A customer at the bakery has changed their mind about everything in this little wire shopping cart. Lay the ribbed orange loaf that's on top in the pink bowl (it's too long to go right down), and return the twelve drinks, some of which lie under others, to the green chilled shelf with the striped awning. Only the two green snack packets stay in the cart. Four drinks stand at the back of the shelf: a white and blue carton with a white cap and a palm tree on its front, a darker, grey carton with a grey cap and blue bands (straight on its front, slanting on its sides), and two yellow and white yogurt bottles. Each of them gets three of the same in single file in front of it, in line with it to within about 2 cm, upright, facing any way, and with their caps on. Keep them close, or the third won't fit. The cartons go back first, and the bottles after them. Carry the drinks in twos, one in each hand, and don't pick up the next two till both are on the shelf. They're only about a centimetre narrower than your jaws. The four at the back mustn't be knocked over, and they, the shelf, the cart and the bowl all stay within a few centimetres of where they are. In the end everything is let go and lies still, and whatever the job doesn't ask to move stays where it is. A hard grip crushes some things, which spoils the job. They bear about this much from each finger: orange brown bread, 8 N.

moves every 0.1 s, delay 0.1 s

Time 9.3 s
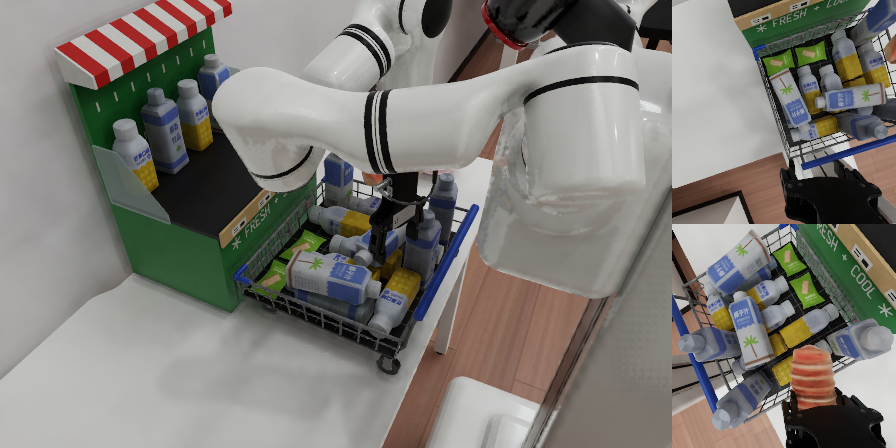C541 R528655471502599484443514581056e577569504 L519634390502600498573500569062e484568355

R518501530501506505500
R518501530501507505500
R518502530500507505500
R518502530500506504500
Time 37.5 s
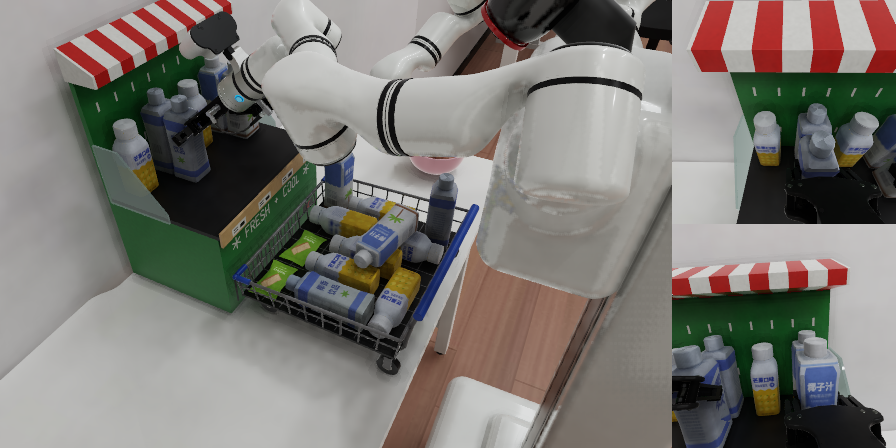C541 R450631491414530542544500590048e555579487 L433626455433567533544500590046e493573374

hold
hold
hold
R500499500500500500514 L500500500500500500516
R500499500500500500514 L500500500500500500516
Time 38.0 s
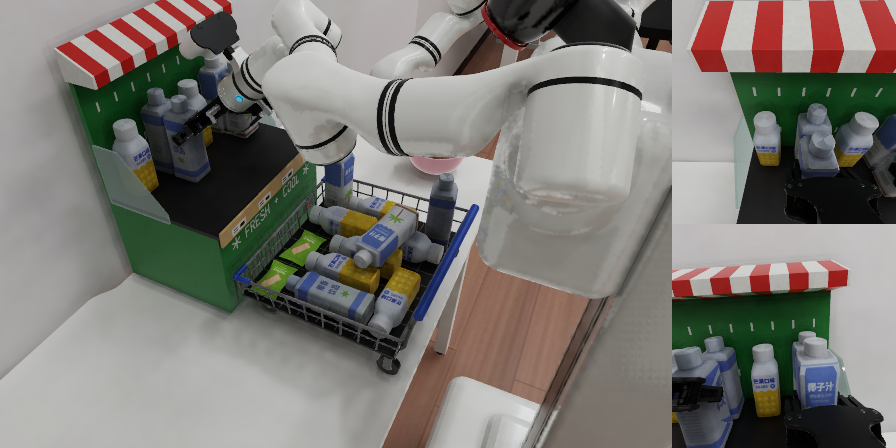C541 R449631491414530542544500590049e555579487 L433626455433567533545500590047e493573374

R500500500500500500512 L501500500500500499514
R501502500 L501501500
R501502500 L500500499
R501502500
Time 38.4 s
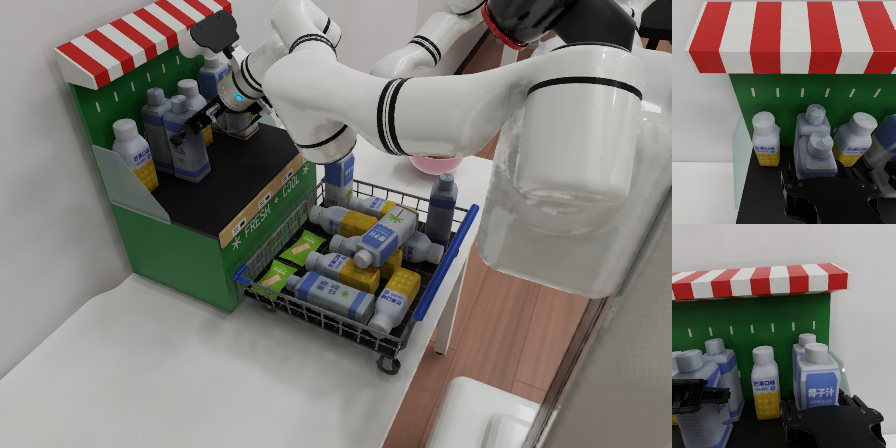C541 R449630492414529542544500590061e555579488 L433626455433567533545500589061e493573374

R500502499
R508498495 L508498495
R517493491 L515495491
R525490488 L522492489
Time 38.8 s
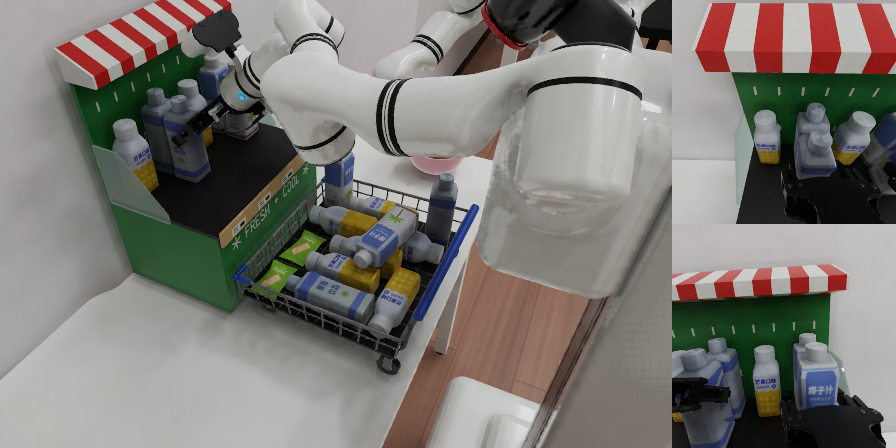C541 R452629489414530542544500590061e556579489 L436625453434567533544500590061e492573372

R530489487e514507508 L526490486500501501500
R520493491e513510505 L517493491
R519494490499499497500 L518498491500504500500
R525493485500498494500 L524500486500505499500
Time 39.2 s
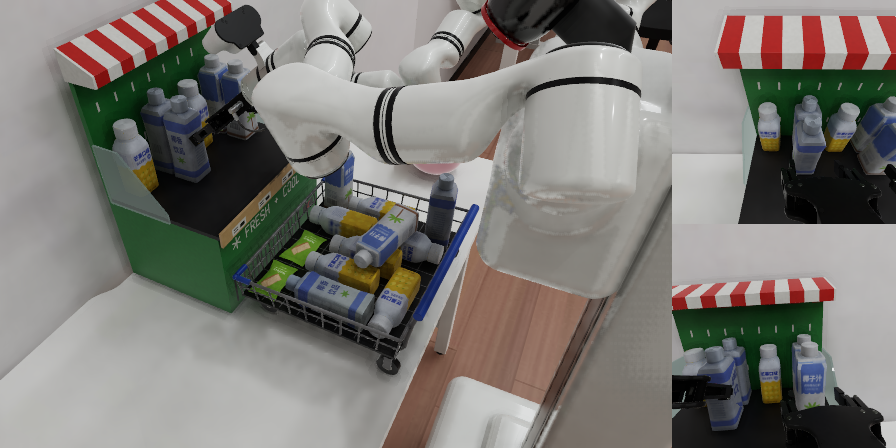C541 R462626485415532541543498590061e560580492 L445622449434567535547500588061e490575368

R527493483500497494500 L526501485500506499500
R524497483500496492500 L528505486500508500493
R523500483500495489500 L531508484500510499493
R521499483500495490500e501490505 L530509485499510499500
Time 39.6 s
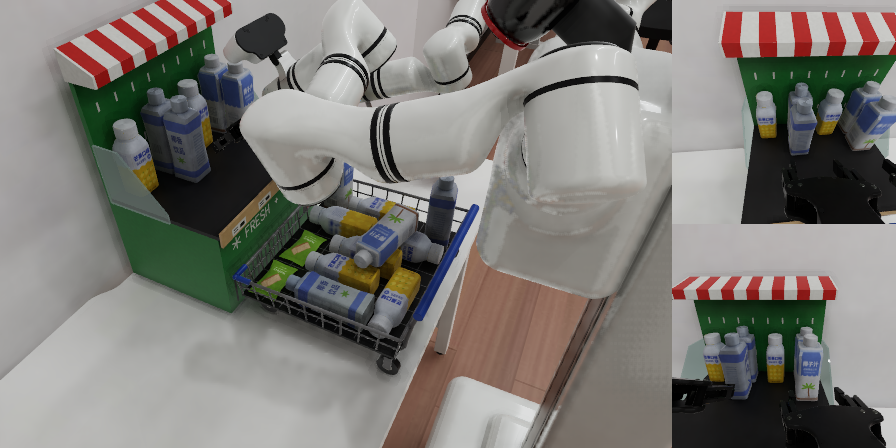C541 R473625477417543536537492593061e561576494 L457624443439567542556499583055e488578359

R518499484500495490500e499488504 L528510486499511499500
R518503483500494488500 L531513487500513499500
R514501486500495490500 L527512489500511499500
R513502486500495489500 L528513491500512499500
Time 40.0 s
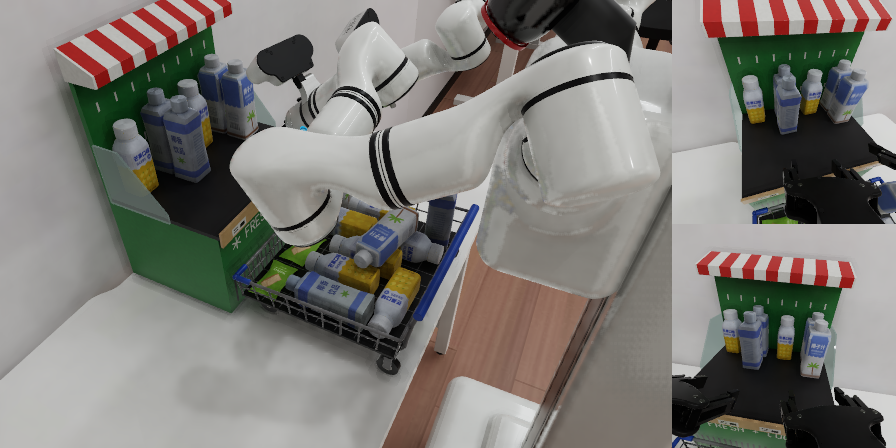C541 R480626470423556530527487595061e560570495 L468628438448569551569499573055e488582349

R515504485501494487500 L530514491500514499500
R510502488500495490500 L524513492500511499500
R510503488500494490500 L524513494500512499500e505509477
R513505485500493487500 L530515495500515499500
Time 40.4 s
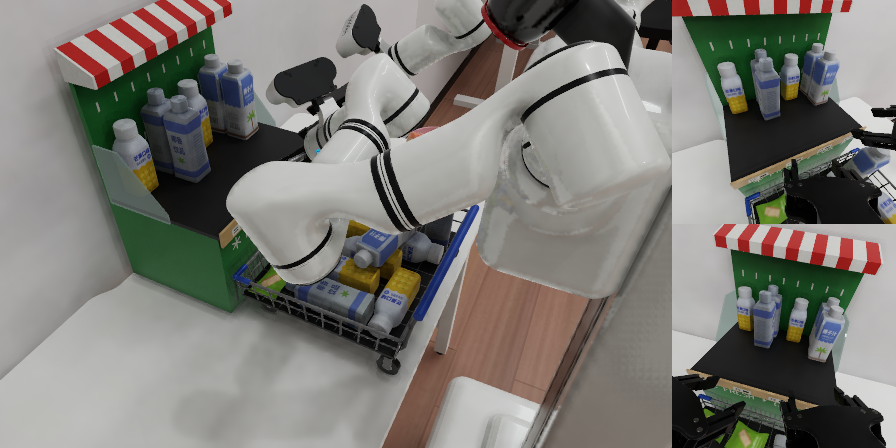C541 R486629465431569524516482597061e557563495 L479633435458569560581498559055e488585339

R509502488500495490500 L524512495500510499500
R508502488500496491500e492481495 L524511497500510499500
R512506487501494487500 L530513498500514499500
R508504489501495490500 L523512497500511499500
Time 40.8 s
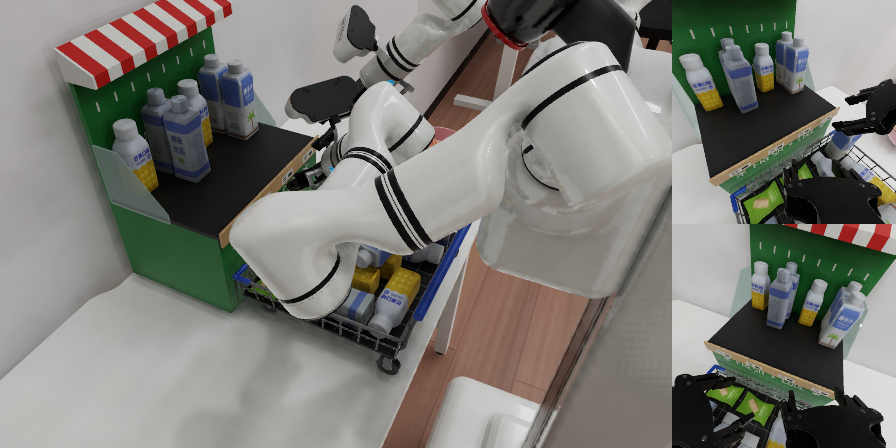C541 R492632459443580519503479598061e554556494 L490638434471569566590497543055e490586332

R507503490500496491500 L524511498500511499500
R511506486500494487500 L530512500500514500500
R508504488499496490500 L525510499499511500500
R507503489500496491500 L525508499500510500500
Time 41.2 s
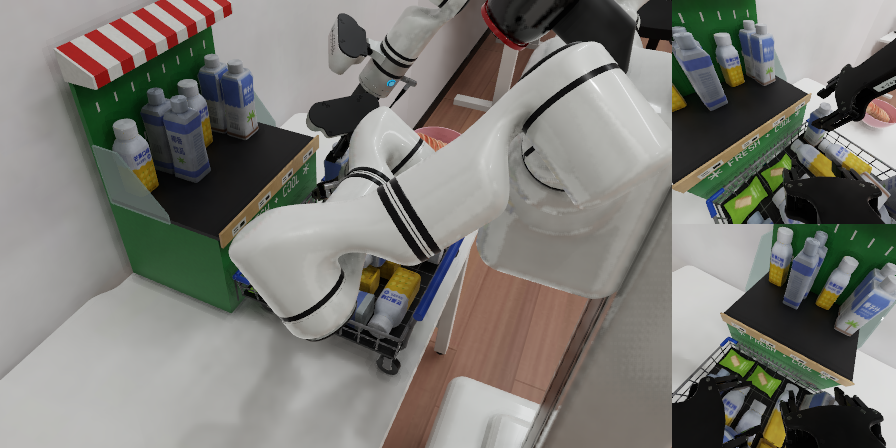C541 R495634455455588516494479598061e551551491 L500643433482570569596497528055e491586328

R511507487500494487500 L532509501500513500500
R508505488500495490500 L528508501500511499500
R507504488500496491500 L527507501500511500500
R511506486500495488500 L532506501500513501500
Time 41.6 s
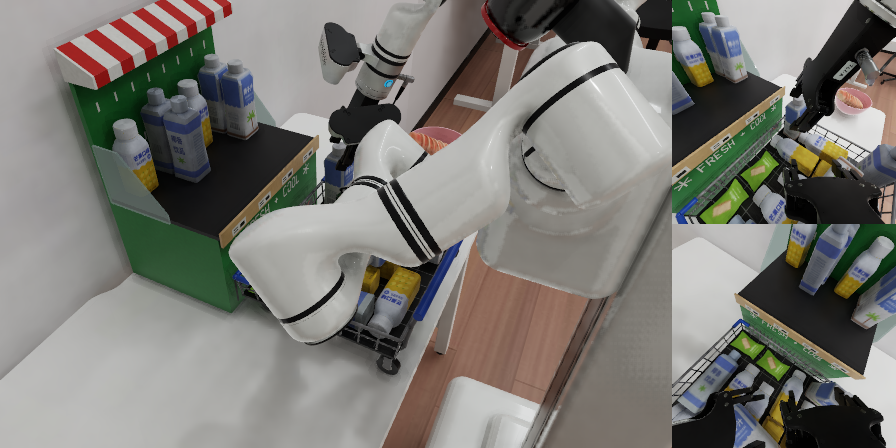C541 R500636450468594514482480596061e548550487 L512646434494569572599497512055e491586327

R509505488500496489500 L531505502500511500500
R509506489500496489500 L532504503500511500500
R510507488500495488500 L536504504500513501500
R509506488500495489500 L533504503500512501500
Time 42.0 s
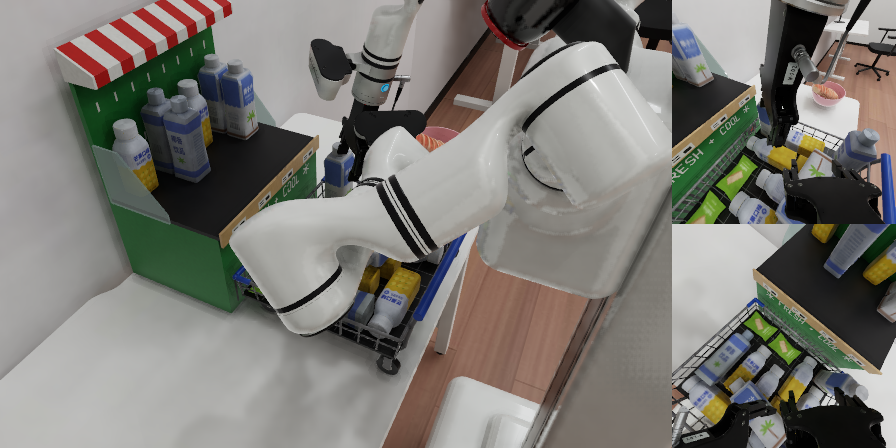C541 R504639445484598512471484594061e544550482 L525648434505570572600498495055e490586330

R508505489501496490500 L530503503500511501500
R508504490501497491500 L526503503500510501500
R507504492500497492500 L524501503500508500500e503507509
R506504495500497494500 L519502502500506500500e504508506
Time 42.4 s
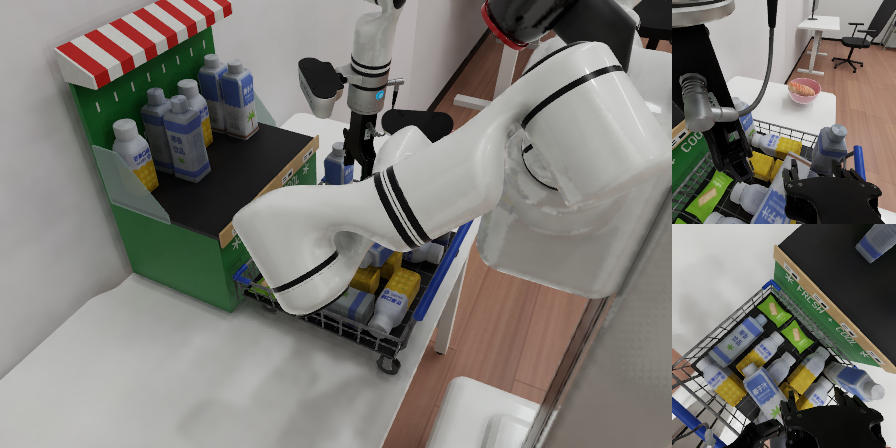C541 R507641441496599512463488592061e540551476 L536649435514570570598500480055e490587335

R504503496500499496500 L512501502500503500500
R504502496500499496500 L510501501500503500500
R504502497501499496500 L510500501500504500500
R503502497501499497500 L510501501500504500500
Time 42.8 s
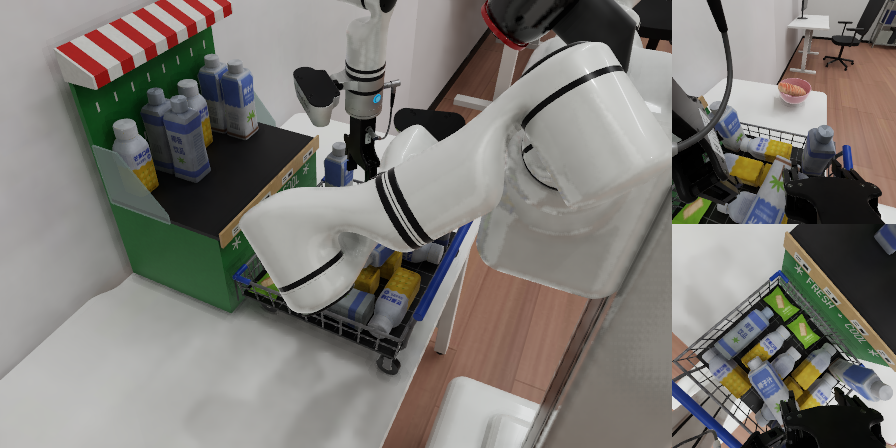C541 R509642440502599512461490591061e538552473 L540649436518570569597499476055e491588337

R503501497500498497500 L509501501500503501500e503505503
R503501498500499497500 L509501501500503500500e504506502
R503502497500499497500 L509500501500503499500
R503502497 L506500501
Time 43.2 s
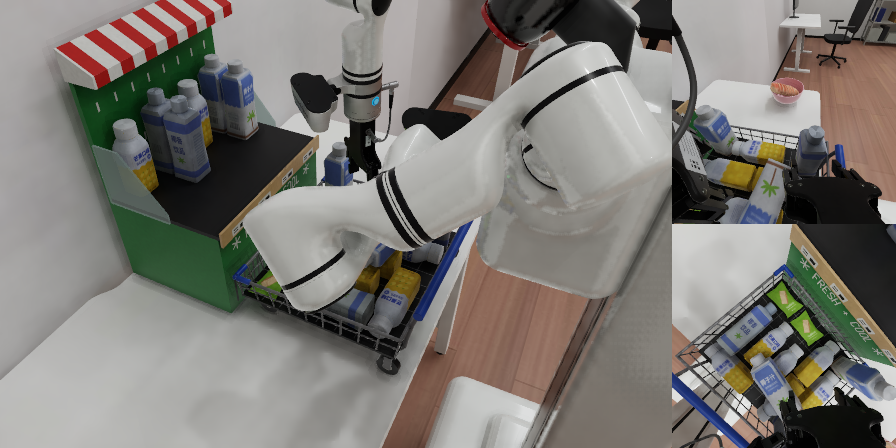C541 R509642439505599512458491591061e537553471 L543650436520570568596500472055e491589338

R502501498 L504499501
L502500501
hold
hold
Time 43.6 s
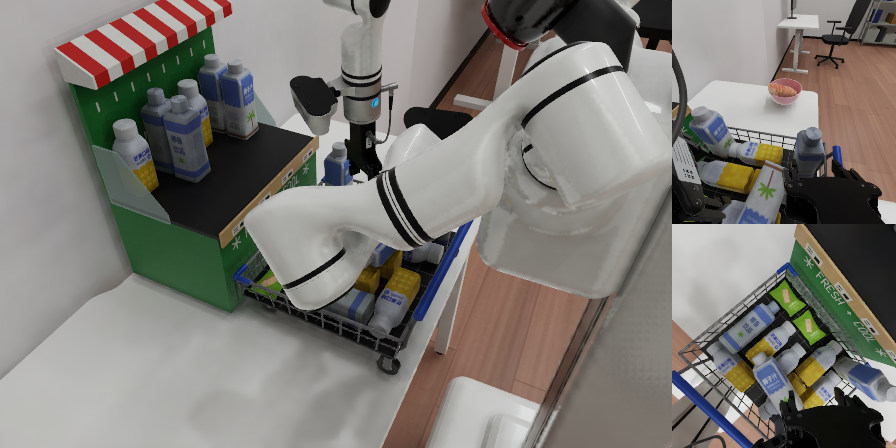C541 R510643438506599512458491590061e537553471 L544650436521570568596499471055e492590340

L504505505500501502500
L506509509499501503500
L506512511
L504512513
L503513512
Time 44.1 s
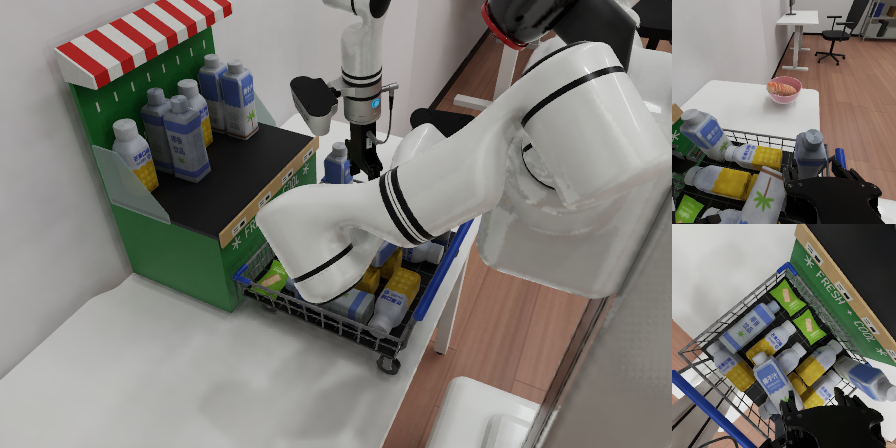C541 R510643438506599512458491590061e537553471 L546654440519571568596502471055e494593344

L504512513e510511505
L504513512e511512505
L504512512
L503509509
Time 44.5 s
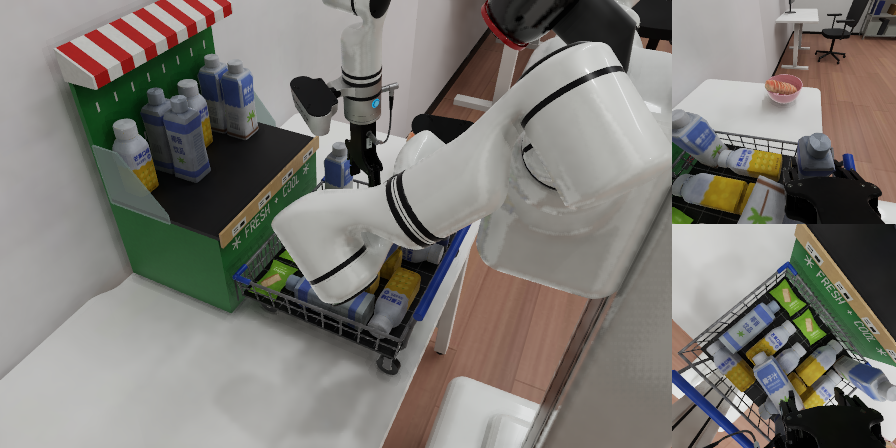C541 R510643438506599512458491590061e537553471 L547659445519571568596502471055e497596347

L502506506
L501502503500501500460
L500501501500501500460
L500500500501500500460e502502497
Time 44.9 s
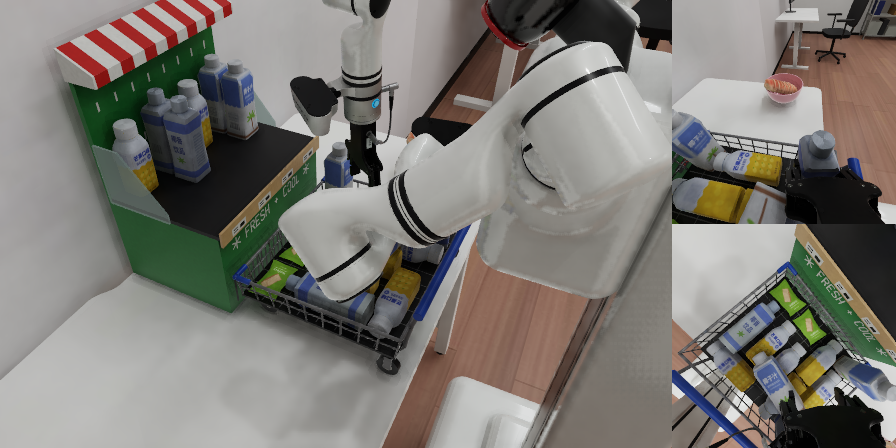C541 R510643438506599512458491590061e537553471 L548661447520571567595502470047e498597348

L500500500501500500460e503503497
L500500500500500500460
L500493500
L501487500
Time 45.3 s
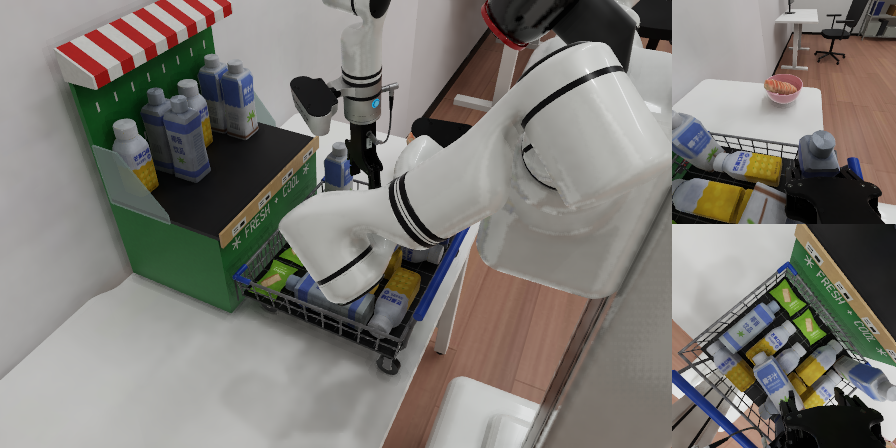C541 R510643438506599512458491590061e537553471 L548661446520572567595502470047e498597348

L501476502
L501470503
L500465503
L501463502
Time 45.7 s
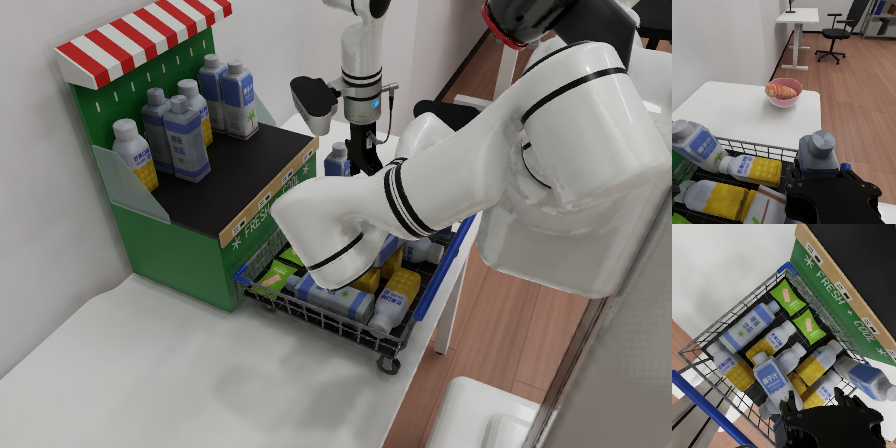C541 R510643438506599512458491590061e537553471 L548651446520572567595501470046e495594351

L501476503
L501490503
L499498500
L499497501
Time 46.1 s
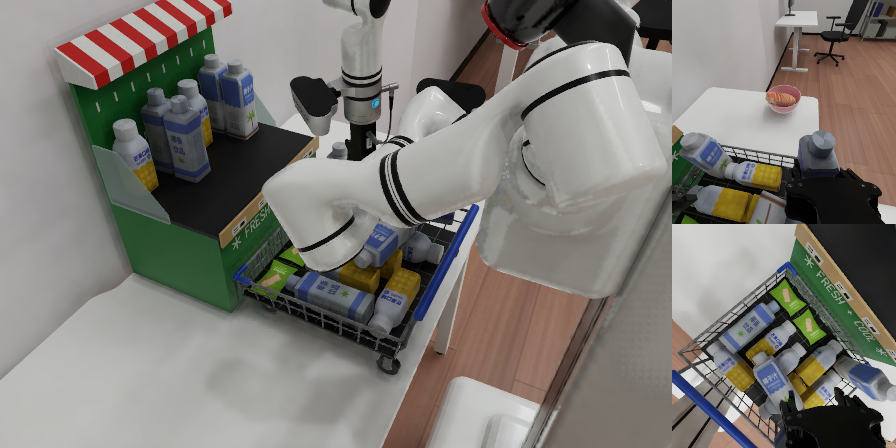C541 R510643438506599512458491590061e537553471 L548645446520572567595502470046e494591353

L500497502
L501497502
L501498501
L501498501
hold
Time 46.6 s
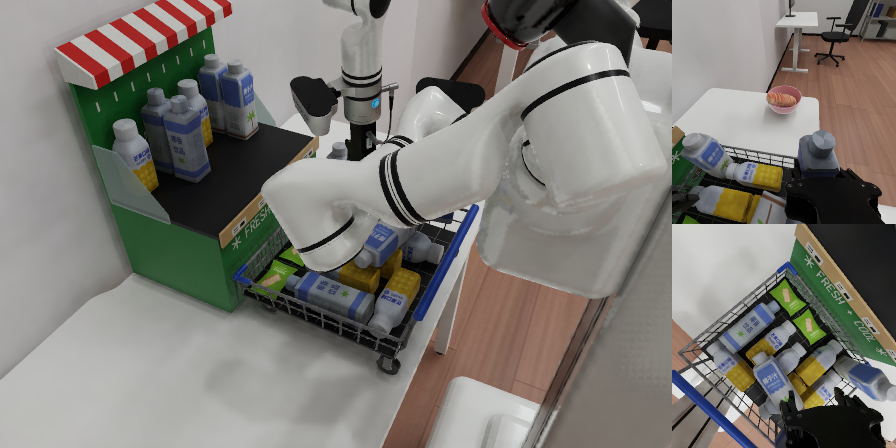C541 R510643438506599512458491590061e537553471 L548645447520571567595502470046e493590352

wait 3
L496495492499500497490
L492490483498501495490
L485487476497501495490
L483485473496501494490
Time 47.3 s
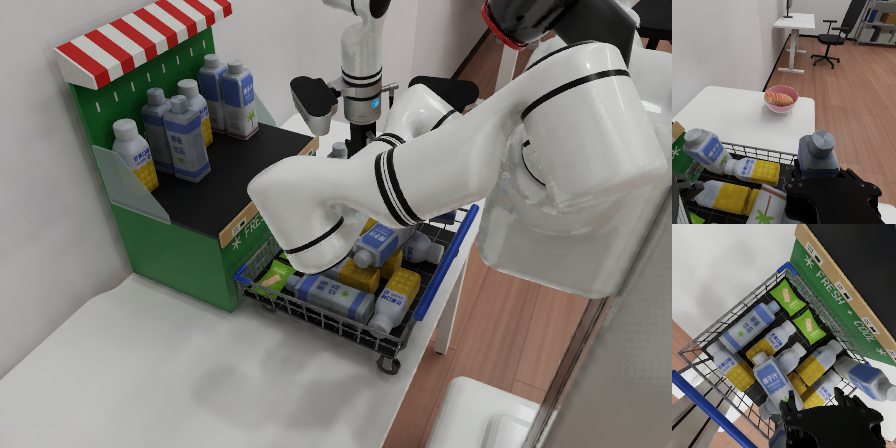C541 R510643438506599512458491590061e537553471 L546641441525571565595495468046e489585346

L483485475496500494490
L481487475497499495490
L480488473497499495490
L478489471496499495490
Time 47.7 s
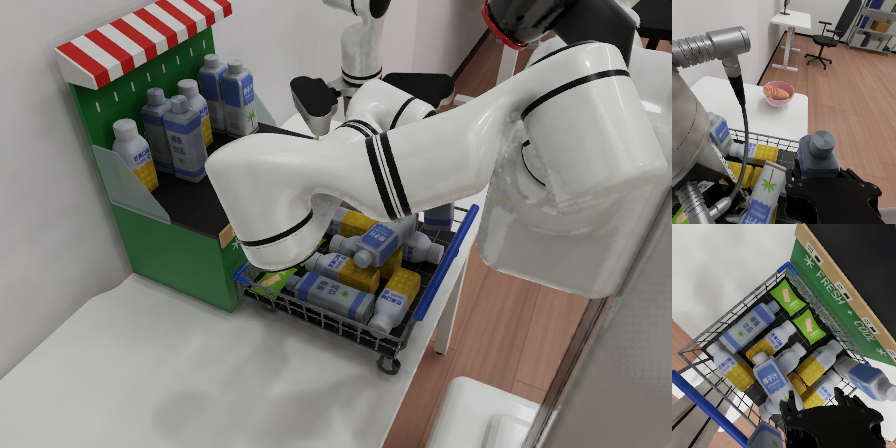C541 R510643438506599512458491590061e537553471 L540636429532572561594486468046e483572334

L483493482497498497490
R502500502500499499500 L481494483497496497490
R504501505500498499500 L480492477496496497490
R504502506501498499500 L473492473495494497490
